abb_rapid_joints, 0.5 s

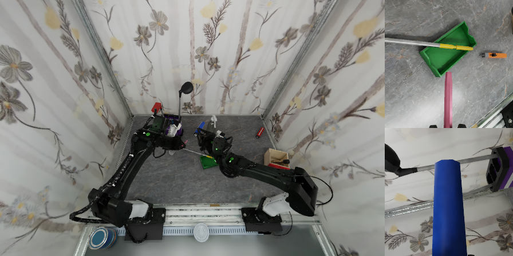R joints 52 85 57 25 23 102, 342 28 307, 87 48 -8, -15 13 -98, 24. L joints -20 79 80 -59 31 -15, 278 114 269, 26 -63 -73, -35 -77 54, 15. Camera -112 73 897, 63 -2 -78, -1 -100 1
T_ROB_R: MoveAbsJ [52.1,85.1,57.2,24.8,23.2,102.5], vmax, fine, tool0;
T_ROB_R: g_MoveTo 24.5;
T_ROB_L: MoveAbsJ [-20.2,78.5,80.3,-58.8,31.4,-15.0], vmax, fine, tool0;
T_ROB_L: g_MoveTo 14.8;

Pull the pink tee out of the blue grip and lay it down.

T_ROB_R: MoveAbsJ [53.5,81.7,53.0,25.2,13.0,102.7], vmax, fine, tool0;
T_ROB_R: g_MoveTo 0.0;
T_ROB_L: MoveAbsJ [-12.0,79.9,69.0,-51.5,32.9,9.1], vmax, fine, tool0;
T_ROB_L: g_MoveTo 0.0;
